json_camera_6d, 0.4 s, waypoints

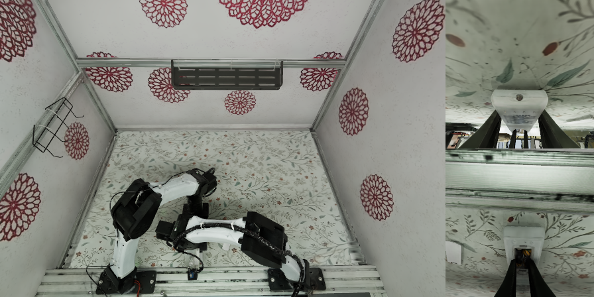R -102 377 826, 6 56 82, -100 9 1, 17. L -107 315 893, -1 86 51, 100 -3 6, 49. Camera 915, 1 -62 -78
{"right": {"position": [-0.102, 0.377, 0.826], "rotation": [0.067, 0.822, -0.565, -0.996, 0.090, 0.013], "gripper": 0.017}, "left": {"position": [-0.107, 0.315, 0.893], "rotation": [-0.062, -0.514, 0.855, 0.998, -0.028, 0.056], "gripper": 0.049}}

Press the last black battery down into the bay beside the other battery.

{"right": {"position": [-0.099, 0.382, 0.805], "rotation": [0.054, 0.796, -0.603, -0.998, 0.034, -0.044], "gripper": 0.014}, "left": {"position": [-0.106, 0.316, 0.896], "rotation": [-0.061, -0.531, 0.845, 0.998, -0.028, 0.054], "gripper": 0.035}}
